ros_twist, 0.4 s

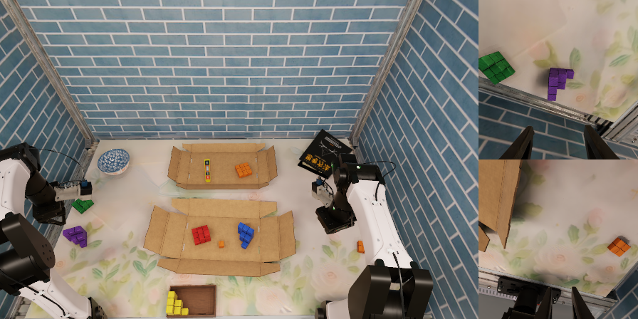R 230 -326 168, -2 0 -100, 34 -94 -1, 19. L 285 453 158, -3 0 -100, -90 -44 3, 51. Camera -119 -62 895, 64 -1 -77, -1 -100 0

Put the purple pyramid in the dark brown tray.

right_twist: {linear: {x: 0.000, y: 0.000, z: 0.000}, angular: {x: 0.00, y: 0.00, z: 0.00}}
right_gripper: {position: 0.020}
left_twist: {linear: {x: -0.008, y: -0.004, z: -0.042}, angular: {x: -0.01, y: 0.02, z: -0.02}}
left_gripper: {position: 0.052}
